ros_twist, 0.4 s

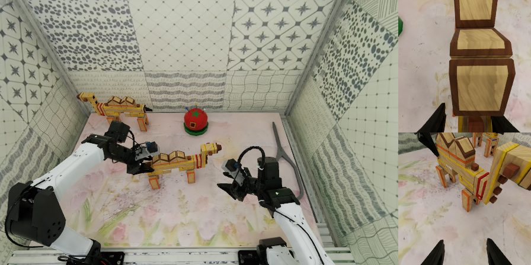R 236 -157 170, 43 77 -48, 87 -49 -1, 50. L 316 126 148, 12 -62 -77, -99 -17 -2, 49. Camera -107 -68 869, 63 0 -77, -1 -100 0

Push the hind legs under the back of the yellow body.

right_twist: {linear: {x: 0.000, y: 0.000, z: 0.000}, angular: {x: 0.00, y: 0.00, z: 0.00}}
right_gripper: {position: 0.049}
left_twist: {linear: {x: -0.002, y: 0.002, z: 0.006}, angular: {x: 0.22, y: 0.02, z: -0.02}}
left_gripper: {position: 0.049}
